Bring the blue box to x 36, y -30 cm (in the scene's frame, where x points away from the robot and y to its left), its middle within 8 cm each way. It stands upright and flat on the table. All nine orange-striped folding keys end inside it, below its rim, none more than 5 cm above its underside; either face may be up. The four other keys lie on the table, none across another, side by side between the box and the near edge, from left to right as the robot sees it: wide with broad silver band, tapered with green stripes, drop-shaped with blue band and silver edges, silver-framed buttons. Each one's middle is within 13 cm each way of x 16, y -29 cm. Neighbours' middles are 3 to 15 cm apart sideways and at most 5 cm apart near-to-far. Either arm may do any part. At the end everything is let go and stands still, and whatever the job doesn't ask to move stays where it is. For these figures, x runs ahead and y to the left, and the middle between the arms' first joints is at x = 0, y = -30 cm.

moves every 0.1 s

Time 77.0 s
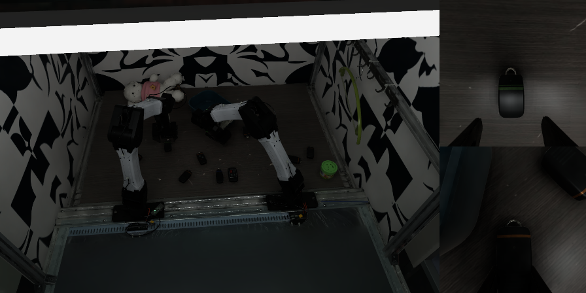C549 R504784509530587539582498442031 L440773497499599514600500509062

R503486497499500499470
R506473495498499497470
R506448494497499497490
R504424496498499498490
R492407512501489503490
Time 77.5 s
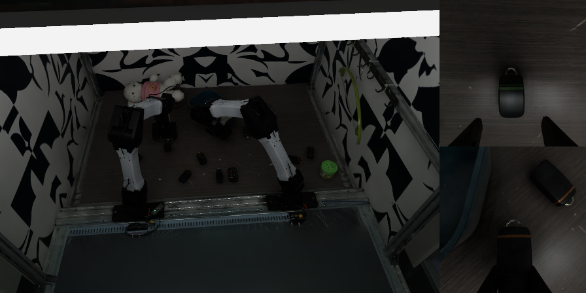C549 R504774509533587537582493443031 L440773497499599514600500509062

R485403522503478506490
R473423541504457509490
R462444555505440510490
R457476559503426508490
R451493562504418508490
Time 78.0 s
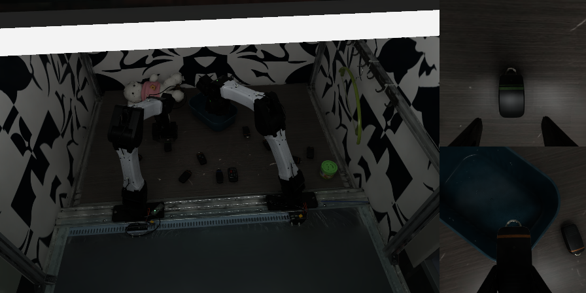C549 R498754526502589545600502492031 L440773497499599514600500509062

R451513560507418506490
R453533559509420503490
R461547545509437501490
R469550533509453501490
R476533516508470502490
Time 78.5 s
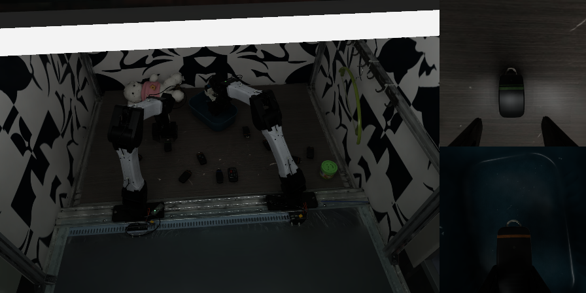C549 R493775543475591534581501558031 L440773497499599514600500509062

R480519509508482504490
R483506504506489505490
R484500503504493506490
R484495504504494506490
R484494505503495507490
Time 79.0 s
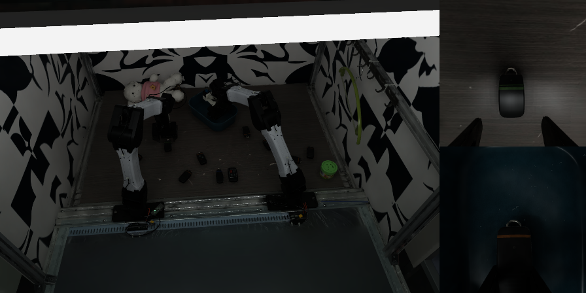C549 R493780544473590534576498565031 L440773497499599514600500509062

R485495503503495506490
R485496502502496506490
R485496502502496506514
R486496502502496506513
R486496502502496506511
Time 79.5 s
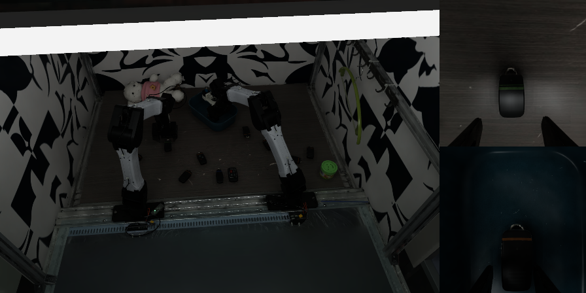C549 R491780544471589534575499566042 L440773497499599514600500509062

R488497501501496505500
R492498500501497503500
R495500499
R497501499
R499502498
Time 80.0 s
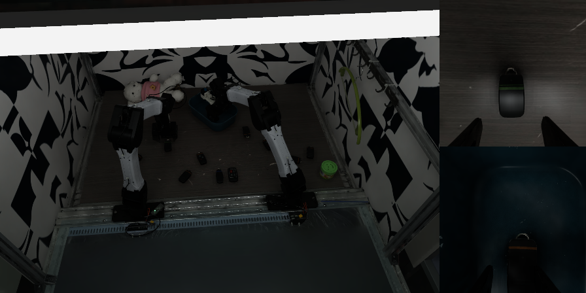C549 R489779545467588535573501568042 L440773497499599514600500509062

R500502498
R500502498
hold
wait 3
R503491497498501499500 L500502505
R505480495497501498500 L499505509501498500500
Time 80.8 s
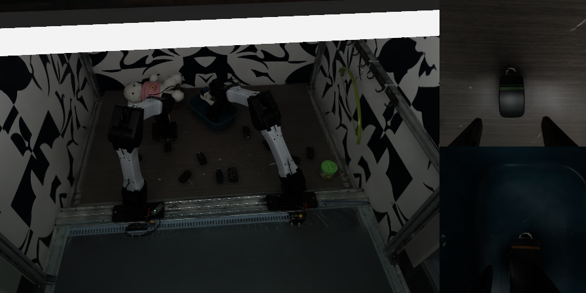C549 R489779544467588534573501569042 L440773497499599514600500509062

R496455495502501499500 L500510511
R485430498509501501500 L501515512503499499500
R467425497519502506500 L502524511
R454426493527502510500 L502532508
R465450491521502509500 L501532504499500500500
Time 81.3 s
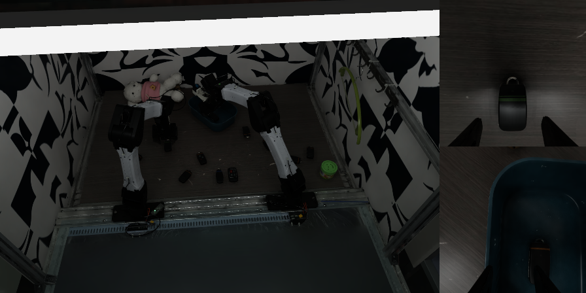C549 R479767539465584542570494571042 L439778499499599516600499510062

R480474493513502506500 L501528501498500501500
R495484504507504505500 L501518502
R506485510505506503500 L501512503
R506478513505506504500 L502510504
R505477513505505504500 L501510503
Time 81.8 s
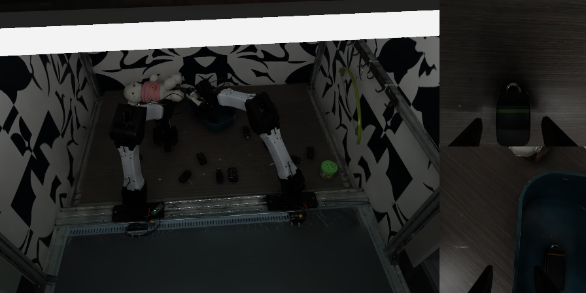C549 R474767535463581545569492572042 L439782499498599515600500510062

R505478511505505504500 L501508501
R506478511505505504500 L501504501
R505479510505504504500
R503481507504502503500
R501486503502501502500
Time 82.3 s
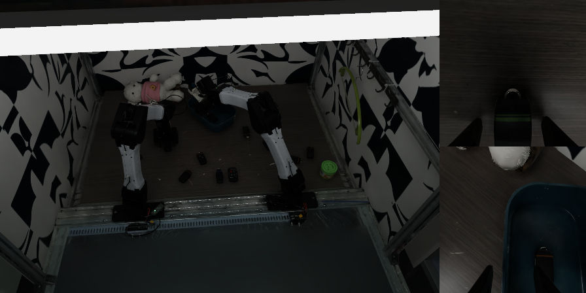C549 R475763538463579549572491569042 L439783499498599515600500510062

R499494500
hold
R499501499
R499501499
R499501499
R499501499
hold
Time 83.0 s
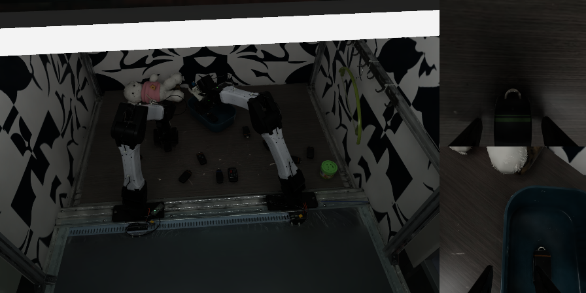C549 R475761539462578550572491569042 L439783499498599515599500510062

R499501499
R499502499
R499503499
R499503499
R500503500
R500503500
R500503500
R500502500
R500502500
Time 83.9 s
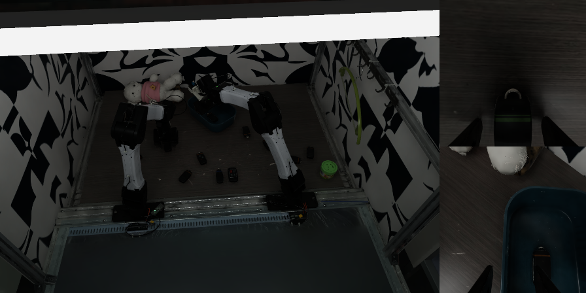C549 R475761539462578550572491569042 L439783499498599515599500510062

R496505499501502499500 L500500500500500500460
R493507498501503499500 L500500500500500500460
R493513500501503501500 L500500500500500500460
R491518501 L500500500500500500468
R493530502501501502500 L499490496498500500468
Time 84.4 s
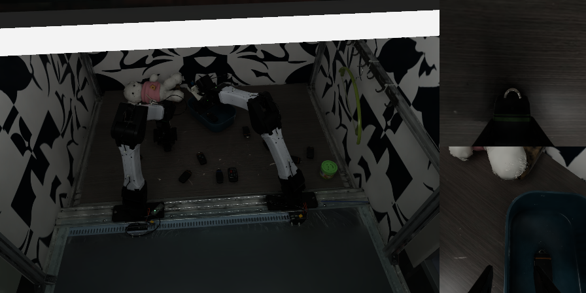C549 R474760539462576552574491567042 L439783499498599514599500510033

R497543501 L498480492496500501468
R501548497498501498500 L503470490498500500490
R502544496497501497500 L509462490
R501529497 L523468477503500499490
R499518498 L537475466505501499490
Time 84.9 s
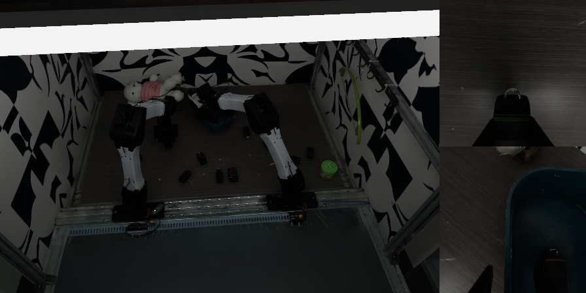C549 R474771538463578551574491567042 L441776496497599511599502510033

R499513499 L548486450504501500490
R499514498 L550495440
R500515497 L549497438501496500490
R500515497 L547497438501495500490
R500514496 L548495442502494499490
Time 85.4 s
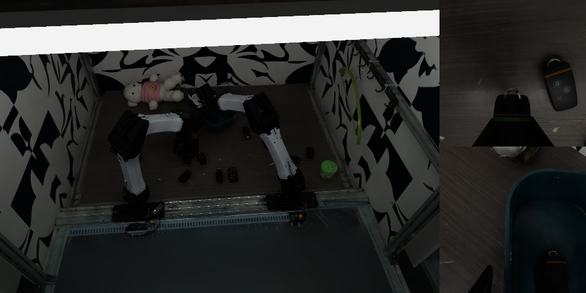C549 R474771539463577552574491567042 L465774474498599514600502502033

R500512497 L549496444503493498490
R500506498 L541505454503492497490
L535514465502492496490
R500498501 L519520481502492498490
R500498501 L507523492501493500490
